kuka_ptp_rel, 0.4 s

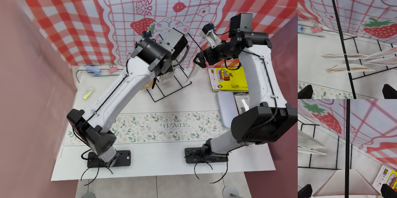R joints -6 95 96 -63 -19 -31, 403 -214 252, 48 29 -83, 50 -86 -1, 94. L joints -43 99 111 -80 -28 -50, 329 32 292, 56 12 -82, 21 -98 0, 95. Camera -30 55 799, 39 -3 -92, -4 -100 1

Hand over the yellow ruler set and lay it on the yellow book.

R: PTP_REL {A1 -0.54, A2 -0.45, A3 1.27, A4 -1.83, A5 -0.25, A6 -0.50}
R: GRIP(94.6)
L: PTP_REL {A1 1.67, A2 1.87, A3 -3.32, A4 3.72, A5 -0.98, A6 -0.23}
